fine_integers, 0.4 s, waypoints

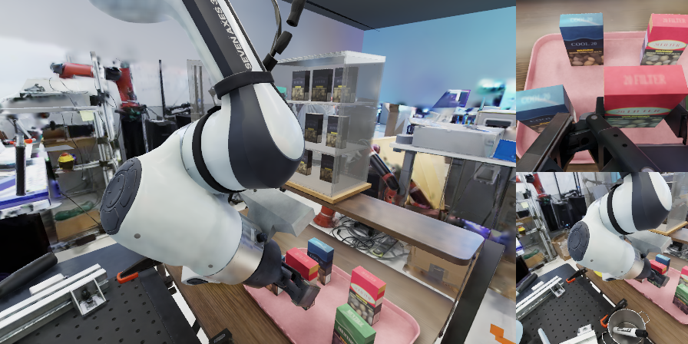R 505 -128 103, 73 -2 -69, -3 -100 -1, 58. Camera 230 -364 427, 58 75 -32, 79 -61 0
50472,-12755,10337,28796,-501,12445,5779

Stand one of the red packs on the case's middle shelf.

60971,-4809,19396,29361,-496,11997,5803
